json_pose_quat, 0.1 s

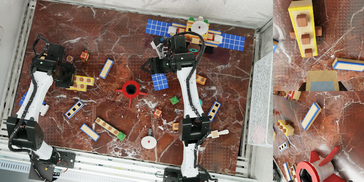R 447 -63 153, -3 71 -71, 36 -65 -67, 58. L 355 249 118, 7 -28 -96, 100 1 7, 31. Camera 126 -62 1361, 17 3 -98, 15 -99 0
{"right": {"position": [0.447, -0.063, 0.153], "rotation": [0.380, -0.907, -0.173, -0.056], "gripper": 0.058}, "left": {"position": [0.355, 0.249, 0.118], "rotation": [0.126, 0.701, 0.698, -0.073], "gripper": 0.031}}

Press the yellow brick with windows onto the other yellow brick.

{"right": {"position": [0.446, -0.063, 0.156], "rotation": [0.379, -0.907, -0.172, -0.060]}, "left": {"position": [0.341, 0.261, 0.111], "rotation": [0.095, 0.689, 0.714, -0.077], "gripper": 0.000}}
